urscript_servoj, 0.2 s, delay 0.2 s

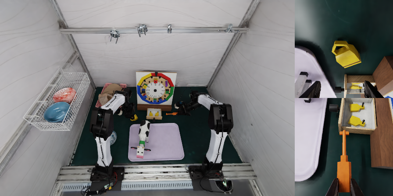R joints 4 122 90 -59 -44 -94, 394 -187 73, -2 71 -71, 100 3 1, 19. L joints -12 118 94 -61 17 -99, 383 165 76, 0 -30 -95, 100 -4 1, 60. Camera -121 64 881, 64 -1 -77, -2 -100 0
servoj([0.0718, 2.1288, 1.5660, -1.0269, -0.7614, -1.6464]) # right
rq_move(201) # right
servoj([-0.2073, 2.0511, 1.6371, -1.0644, 0.2915, -1.7341]) # left
rq_move(86) # left

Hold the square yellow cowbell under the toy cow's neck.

rq_move(234) # right
servoj([-0.2058, 2.0949, 1.6746, -1.0457, 0.2553, -1.8376]) # left
rq_move(83) # left
